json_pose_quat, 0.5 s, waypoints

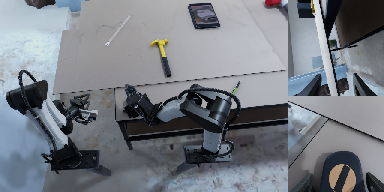R 269 36 31, 64 42 -65, 55 -83 1, 83. L 309 280 13, 80 -50 -33, -27 19 -94, 51. Camera -129 -13 844, 47 -1 -88, -4 -100 -1
{"right": {"position": [0.269, 0.036, 0.031], "rotation": [0.117, -0.869, -0.264, -0.401], "gripper": 0.083}, "left": {"position": [0.309, 0.280, 0.013], "rotation": [0.283, -0.389, 0.717, -0.504], "gripper": 0.051}}

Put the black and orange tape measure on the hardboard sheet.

{"right": {"position": [0.269, 0.035, 0.030], "rotation": [0.113, -0.871, -0.261, -0.402], "gripper": 0.041}, "left": {"position": [0.308, 0.280, 0.013], "rotation": [0.283, -0.388, 0.719, -0.503], "gripper": 0.052}}
